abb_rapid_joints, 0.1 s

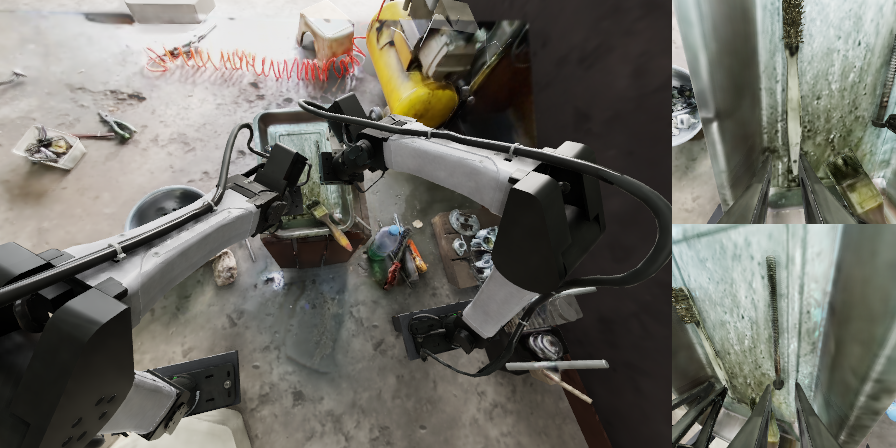R joints 26 115 82 -35 -7 29, 404 -66 59, 28 28 -92, 2 -96 -29, 22. L joints -38 110 69 -24 -10 -33, 366 48 44, 45 -12 -88, -6 -99 10, 26. Camera 98 27 598, 32 -16 -94, -19 -98 10
T_ROB_R: MoveAbsJ [26.3,115.0,82.3,-35.4,-7.1,28.9], vmax, fine, tool0;
T_ROB_R: g_MoveTo 21.9;
T_ROB_L: MoveAbsJ [-37.6,109.9,69.3,-24.1,-10.1,-33.2], vmax, fine, tool0;
T_ROB_L: g_MoveTo 25.6;

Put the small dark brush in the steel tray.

T_ROB_R: MoveAbsJ [25.9,107.2,86.5,-43.4,-7.6,28.7], vmax, fine, tool0;
T_ROB_R: g_MoveTo 22.2;
T_ROB_L: MoveAbsJ [-36.5,99.6,73.6,-35.2,-9.6,-32.1], vmax, fine, tool0;
T_ROB_L: g_MoveTo 27.9;
